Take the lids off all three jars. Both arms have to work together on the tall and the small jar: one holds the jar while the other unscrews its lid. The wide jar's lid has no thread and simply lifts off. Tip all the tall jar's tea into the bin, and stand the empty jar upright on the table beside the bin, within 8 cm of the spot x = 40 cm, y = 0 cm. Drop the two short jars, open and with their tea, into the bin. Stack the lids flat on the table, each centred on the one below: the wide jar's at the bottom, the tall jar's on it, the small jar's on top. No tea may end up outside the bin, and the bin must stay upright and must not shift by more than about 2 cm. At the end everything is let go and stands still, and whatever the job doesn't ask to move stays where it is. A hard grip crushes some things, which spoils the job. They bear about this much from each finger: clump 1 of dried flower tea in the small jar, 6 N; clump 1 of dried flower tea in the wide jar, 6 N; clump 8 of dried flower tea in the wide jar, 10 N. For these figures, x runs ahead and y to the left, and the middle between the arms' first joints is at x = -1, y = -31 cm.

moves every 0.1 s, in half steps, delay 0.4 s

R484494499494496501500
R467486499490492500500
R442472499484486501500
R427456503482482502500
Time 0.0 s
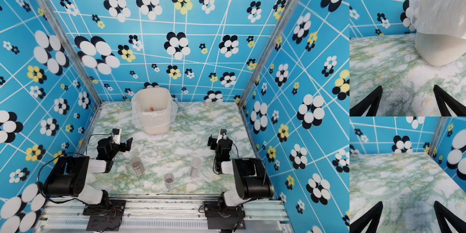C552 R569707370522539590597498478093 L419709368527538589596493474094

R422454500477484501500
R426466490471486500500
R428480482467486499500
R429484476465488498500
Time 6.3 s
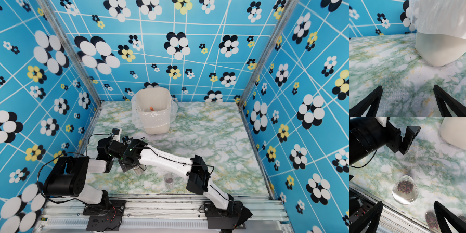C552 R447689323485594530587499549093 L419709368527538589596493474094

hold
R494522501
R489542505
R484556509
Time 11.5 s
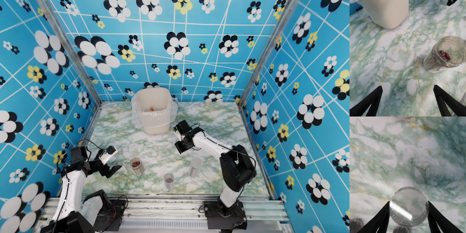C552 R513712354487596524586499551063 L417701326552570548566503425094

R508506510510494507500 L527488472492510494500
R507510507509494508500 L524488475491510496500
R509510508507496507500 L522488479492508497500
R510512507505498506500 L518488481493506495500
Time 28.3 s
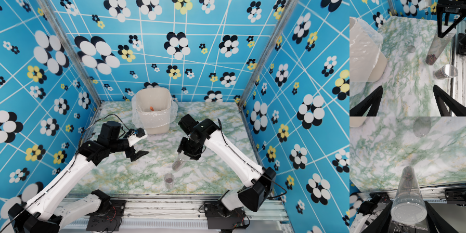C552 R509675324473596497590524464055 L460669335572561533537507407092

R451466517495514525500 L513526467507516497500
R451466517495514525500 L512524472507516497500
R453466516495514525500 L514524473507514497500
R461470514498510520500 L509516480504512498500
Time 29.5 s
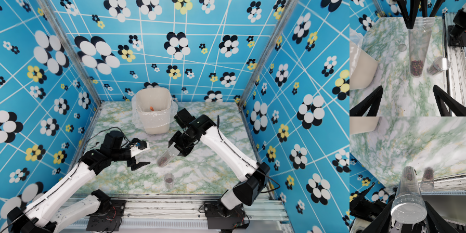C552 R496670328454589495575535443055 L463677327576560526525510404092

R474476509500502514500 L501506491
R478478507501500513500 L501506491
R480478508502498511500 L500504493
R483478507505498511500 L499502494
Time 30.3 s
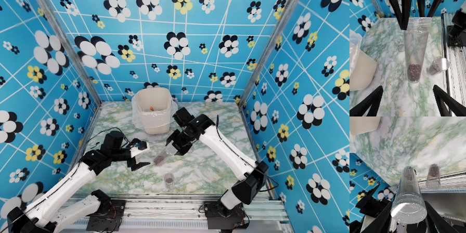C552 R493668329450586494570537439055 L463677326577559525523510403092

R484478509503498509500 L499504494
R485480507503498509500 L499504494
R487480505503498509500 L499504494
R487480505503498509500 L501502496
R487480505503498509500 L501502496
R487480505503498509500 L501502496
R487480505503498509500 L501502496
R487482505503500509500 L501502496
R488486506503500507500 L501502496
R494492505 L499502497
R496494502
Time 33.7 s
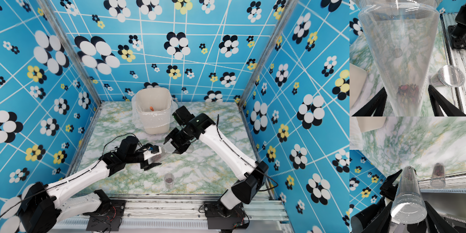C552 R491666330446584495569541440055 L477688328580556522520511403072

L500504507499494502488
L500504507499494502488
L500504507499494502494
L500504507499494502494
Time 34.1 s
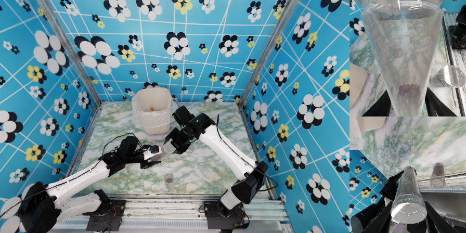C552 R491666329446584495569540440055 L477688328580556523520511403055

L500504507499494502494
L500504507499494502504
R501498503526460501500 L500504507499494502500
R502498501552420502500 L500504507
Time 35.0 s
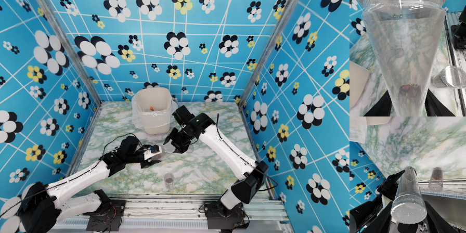C552 R491666330447585496580548466055 L477688329579556525522513403054

R503496495597350501500 L498504499
R506494495570390500500 L497504498
R509492494543430501500 L497504498
R518480495520464499500 L498504496
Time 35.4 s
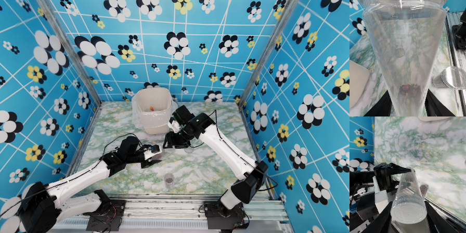C552 R491665330448586497580550534055 L477688329579556526523513403054

R526468494509482501500 L499504497
R549468503503488495500 L499504497
R571478513500492490500 L497504498
R570496507495494487500
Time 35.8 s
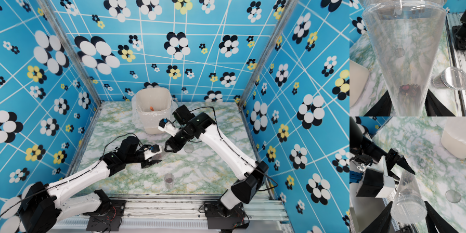C552 R491664330449586499550530581055 L477688329579556526523512403054

R569534506489492480500
R563560507489490478500
R565572516490490476500
R565586523490492472500 L499498497
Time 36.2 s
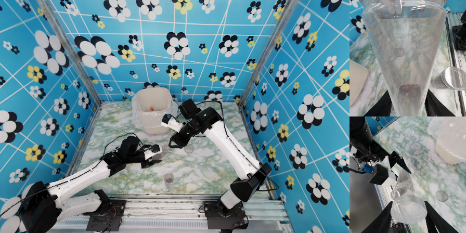C552 R497657333448586504546524585055 L477689329579556525524511403054

R562592523492492470500 L500494500498502499500
R556594524493492468500 L502492501
R551596528494494469500 L504478512492498494500
R543596532497494469500 L506464523486496488500
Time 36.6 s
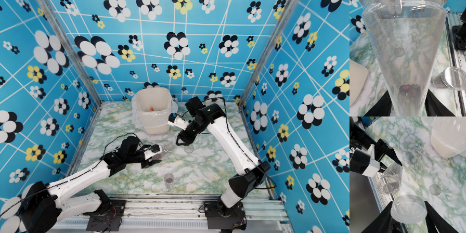C552 R505664338456590501546521586055 L477689329578557525524510403054

R538588529496496471500 L508452530483494486500
R535586527498496472500 L512432542478490480500
R536586525498498472500 L513420548471488475500
R535572517497498476500 L510430541474490477500
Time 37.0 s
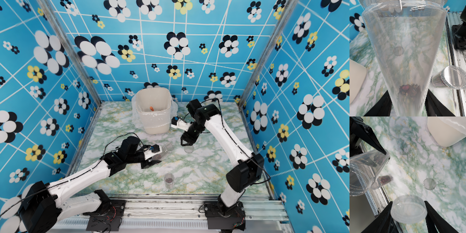C552 R511676343467595499546517587055 L476690330578558524525507403054

R534574518495498475500 L510430541470490477500
R535576519495498475500 L510430538464490475500
R534570514493500478500 L509436536469490478500
R535576512493500475500 L509428540468490476500
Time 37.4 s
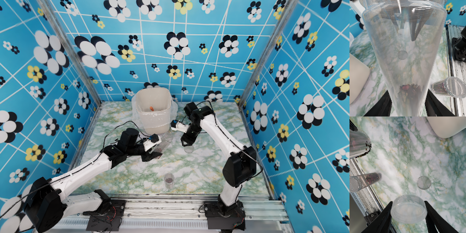C552 R513686348476597499546512588055 L477682337581554525531496405054

R539578515494498474500 L509426540465490473500
R536568511494498477500 L507434539470490477500
R538576509493498475500 L508430542467490477500
R538578509494498474500 L508426542464490475500
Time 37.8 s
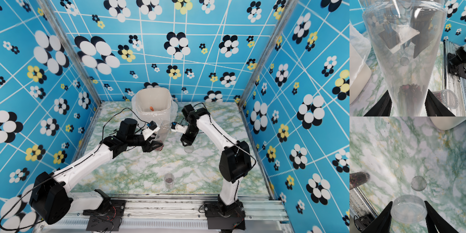C552 R514694353484599500546507589055 L478674344584549523537479410054

R535570505494500477500 L506432541469492478500
R534578499492500480500 L504430544468490476500
R532580496493500483500 L505428542464490475500
R530572492491500484500 L504434539469490478500
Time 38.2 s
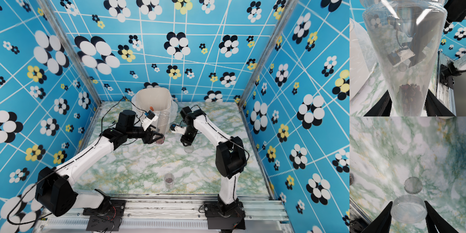C552 R516704358493600502545502589055 L480665352587543522541460418054

R528558488492500487500 L504430544467490477500
R526540487492500490500 L502428543465490476500
R526528484492500490500 L503436541469490478500
R525524481490500490500 L501440537470490480500
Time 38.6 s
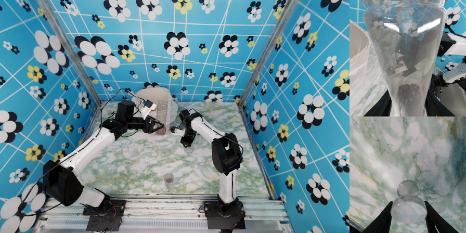C552 R518714360499600502545499589055 L480656360590537523542444429054

R526524477488500489500 L501448530474492482500
R527524475488500489500 L501450530477494484500
R527522475488500489500 L499456526480496486500
R527522475490500490500 L498462523484496489500
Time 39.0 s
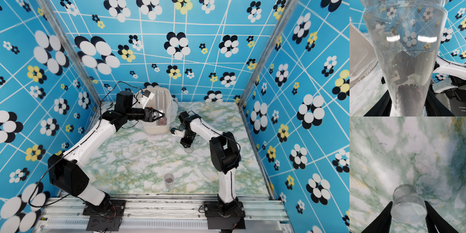C552 R518716361499600503545497589055 L481648366591533524540432439054

R525522474487500491500 L498470513488498489500
R527522472487500491500 L499474512491498492500
R527520472487500491500 L498474513493498493500
R527520472487500491500 L499470516494498491500
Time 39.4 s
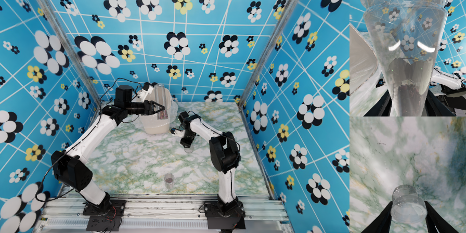C552 R518717362500600504545497589055 L482642371593529524538422450054

R527520472487500491500 L497468518494498491500
R527520472487500491500 L496470517494498491500
R523518477488500492500 L498472513497500493500
R518512481492500494500 L497478508
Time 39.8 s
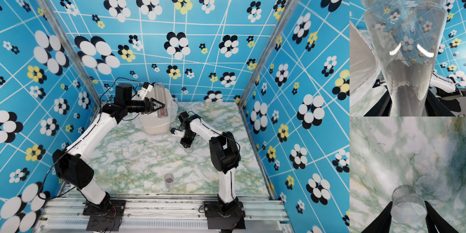C552 R518717362500600504545497589055 L482641372593528525537419455054

R511506488493500495500 L497482505
R507504490 L497484505
R505502493 L497484505
R505500493 L497484505
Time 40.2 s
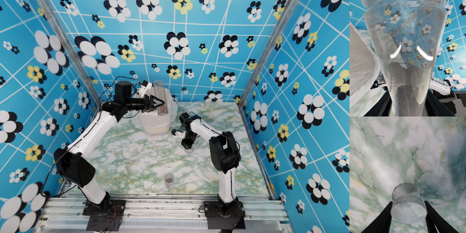C552 R520719360502600501545498589055 L482639373593527525535416458054

R505500493 L497484505
R503500495 L497484505
R503500495 L497484505
R503500495 L497484505
R503500495 L498486503
R503500495 L499492502
R503500495
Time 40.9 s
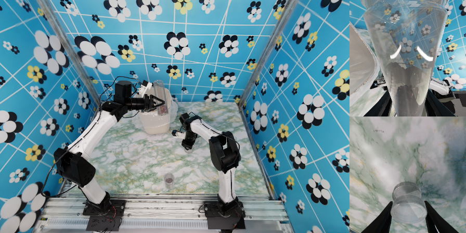C552 R520719359503600500545499589055 L482639373593526525535416459054

R503500495
R503500495
R503500495
R503500495
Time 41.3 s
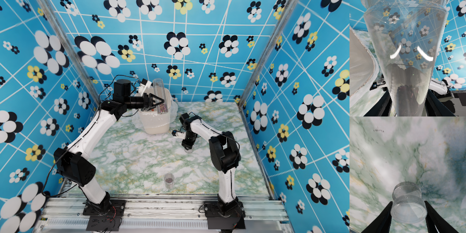C552 R520719359503600500545499589055 L482637374594525525534416458054

hold
hold
hold
hold
R500508500 L500500500483496496500
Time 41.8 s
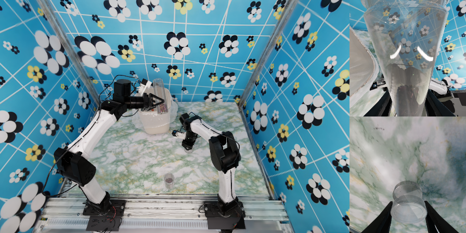C552 R521719359503600499545500589055 L482637374594525525534416458054

R500514500 L500500500470492491500
R501520498 L500500500459488489500
R500516500 L500502500467490492500
R499516502 L500502500457488488500
R498516503 L500502500447484485500
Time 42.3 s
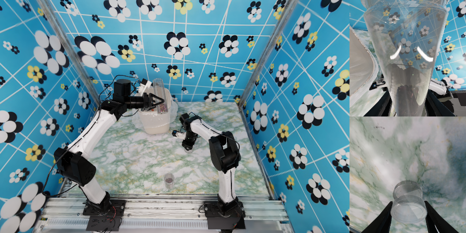C552 R521719358504600498545500589055 L482637374594525525533414462054

R498520503 L500502500435482482500
R498516503 L500502500449486486500
R497512505 L500502500441482483500
R497506505 L500502500430480481500
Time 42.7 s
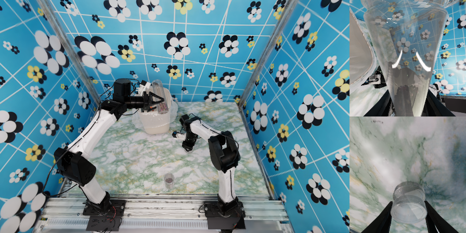C552 R521722358504600497545500589055 L482637374594525525530406482054

R497504505 L500502500423478478500
R498504503 L500502500423478478500
R498504503 L500502500426478480500
R498504503 L500502500430480481500
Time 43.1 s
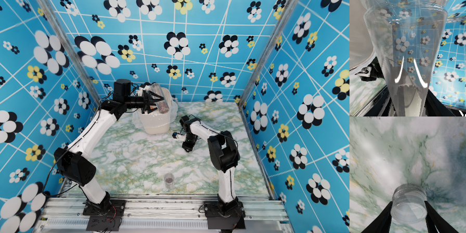C552 R521723357504600497545501589055 L482636373593525526524403507054

R498504503 L500502500436482483500
R498504503 L500502500443484485500
R498504503 L500502500453486487500
R499504502 L500502500461488490500
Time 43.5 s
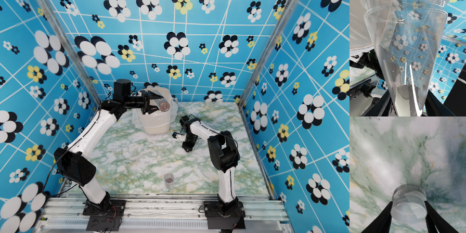C552 R521723358504600498545500589055 L482636373593525527512410542054

L500502500473492493500
L500502500483494496500
L500502500489496498500
L500502500494498498500
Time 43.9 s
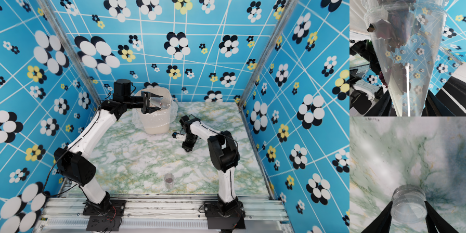C552 R521724358504600498545500589055 L482635373593525527502423564054

hold
hold
hold
hold
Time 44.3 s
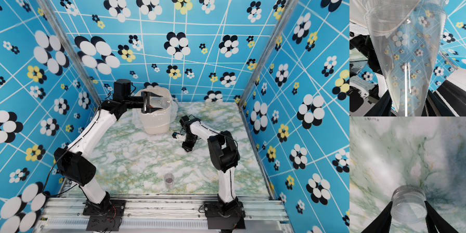C552 R521724358504600498545500589055 L482635373593525527498429571054

hold
R499500497500500500538 L500502500524506507500
R499498497500500500538 L500502500553514515500
R501500498500500500525 L500502500589524525500
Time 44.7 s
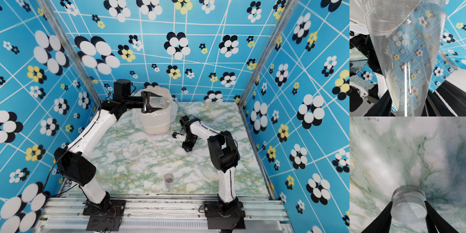C552 R521724358504600498545500589055 L482635373593525527498430571054

R500494500 L500502500618532533500
R499470502 L500502500636538538500
R498444503 L500502500646540542500
R492416494501506498500 L500502500642538540500
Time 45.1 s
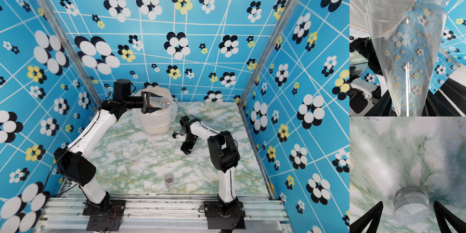C552 R521724358503600499545500589092 L482635373593525527503422563054

R486392493503512499500 L500502500636538538500
R489402488504514501500 L500502500606530530500
R478414465504526501500 L473514493579516523500
R469428450503538499500 L447526488556504517500
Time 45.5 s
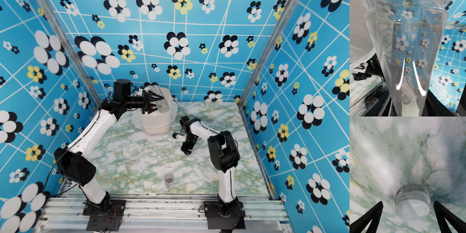C552 R521722358504600497545501589092 L482636373594524525526403497054

R462442439503550499500 L426536480544496514500
R463452433502556501500 L419518473544492511500
R467456431502560501500 L421502470548492509500
R469456432502562501500 L424502469548494509500
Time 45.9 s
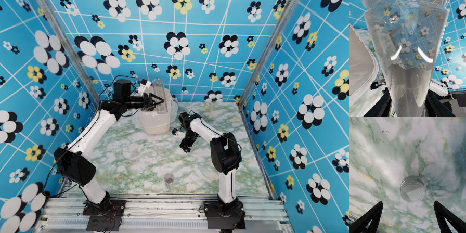C552 R519713356505600497552500585092 L480639374593525525534415459054

R465450434504564501500 L424510472545494509500
R465448432503564502500 L425518475542494510500
R465446432503566502500 L428524477540494508500
R467448431503566502500 L430524478542494510500
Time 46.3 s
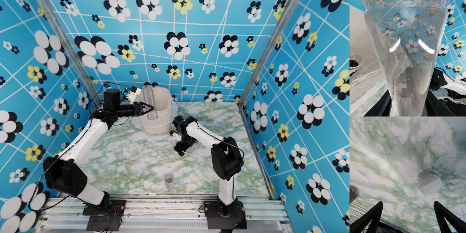C552 R514710347505600496570499571092 L466647372590527534542424451054

R467450431502566501500 L433528485542494510500
R468454430502566501500 L436530490544494511500
R471456429502566501500 L441536498543496512500
R471454429503566502500 L446540504543496512500
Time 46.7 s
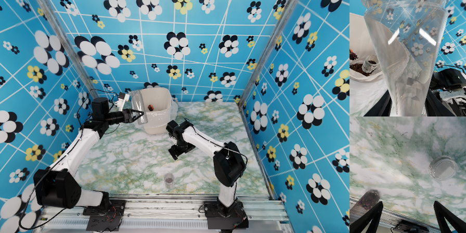C552 R507705336505600496589497546092 L451654369586525545549434443054

R473454433503564502500 L449542511543496512500
R476456437502560504500 L453548516541496514500
R482460449502552504500 L454554521539496515500
R485460458502546504500 L457560524536496515500
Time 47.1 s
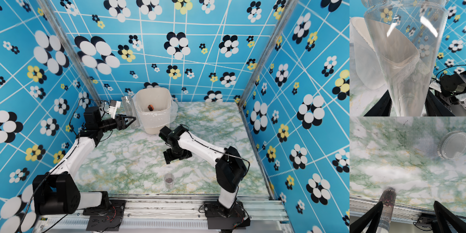C552 R501702327505600496597496524092 L441661369582522552554442439054

R487460462502540504500 L457560524536496515500
R486460464504536505500 L459560525537496516500
R485458465504532505500 L459558525537494516500
R482456466505532506500 L459556525539494517500
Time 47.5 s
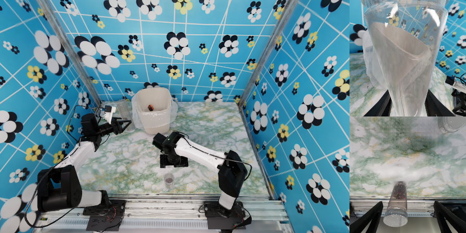C552 R497699319505600495600495499092 L432671372579518559559454434054

R484456467505532506500 L457554526538494519500
R482454466505532506500 L455552527540492520500
R484454467505532506500 L455550527540492520500
R484454467507532507500 L454552524537492521500
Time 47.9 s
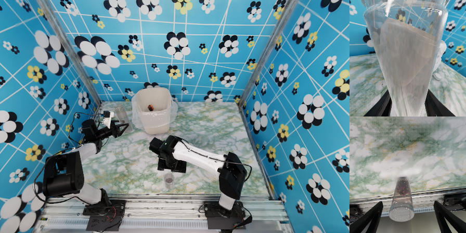C552 R496698314506600494598493484092 L425683376576515564564464432054

R486456468505530506500 L464542517534492518500
R489458470505528506500 L475528512529494518500
R493458483504522508500 L483516507526496515500
R497462491504514508500 L485518507521496512500
